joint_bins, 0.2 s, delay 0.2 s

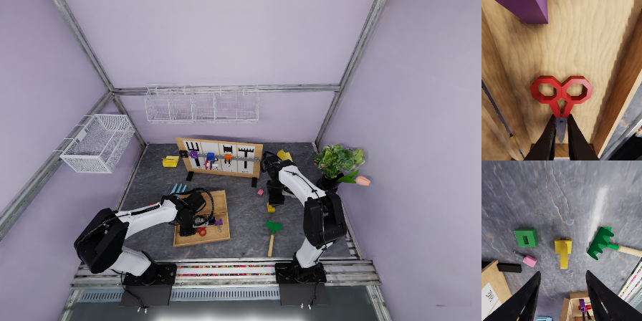R joints 17 97 74 -67 0 106, 288 -217 95, 0 1 -100, -100 1 0, 62. L joints -37 86 44 -46 0 45, 178 162 18, 0 -1 -100, -99 -12 0, 16. Camera -120 -66 886, 63 0 -77, -1 -100 -1

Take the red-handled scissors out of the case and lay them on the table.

128 128 128 128 128 128 171 129 116 151 92 128 127 25
